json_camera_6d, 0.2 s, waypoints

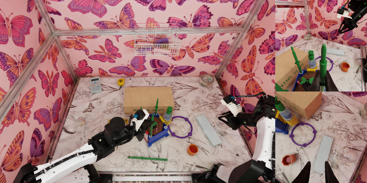R 423 126 745, -34 7 94, 84 -43 33, 27. L 62 137 683, 87 -28 41, 49 67 -56, 9. Camera 880, -1 -64 -77
{"right": {"position": [0.423, 0.126, 0.745], "rotation": [-0.426, -0.901, -0.088, 0.839, -0.429, 0.335], "gripper": 0.027}, "left": {"position": [0.062, 0.137, 0.683], "rotation": [0.115, -0.687, -0.717, 0.486, 0.669, -0.563], "gripper": 0.009}}

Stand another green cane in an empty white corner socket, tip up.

{"right": {"position": [0.423, 0.126, 0.746], "rotation": [-0.426, -0.901, -0.087, 0.838, -0.429, 0.336], "gripper": 0.028}, "left": {"position": [0.062, 0.141, 0.688], "rotation": [0.117, -0.688, -0.716, 0.486, 0.669, -0.563], "gripper": 0.000}}
